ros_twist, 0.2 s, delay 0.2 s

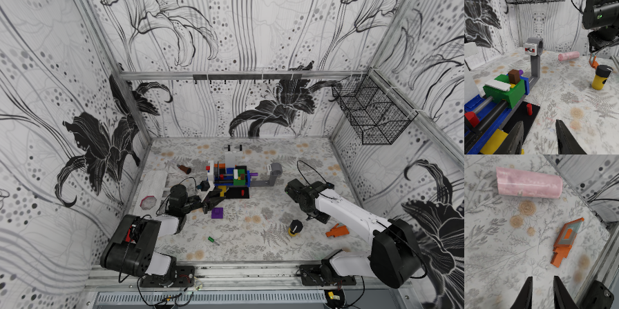R 201 -312 120, 17 -59 -79, -71 -63 32, 24. L 274 107 149, 38 -91 -15, -92 -38 0, 33. Camera -129 58 895, 64 0 -77, -1 -100 -1

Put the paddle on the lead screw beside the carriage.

right_twist: {linear: {x: -0.042, y: -0.083, z: -0.040}, angular: {x: -0.21, y: -0.41, z: -0.50}}
right_gripper: {position: 0.024}
left_twist: {linear: {x: 0.000, y: 0.000, z: 0.000}, angular: {x: 0.00, y: 0.00, z: 0.00}}
left_gripper: {position: 0.034}
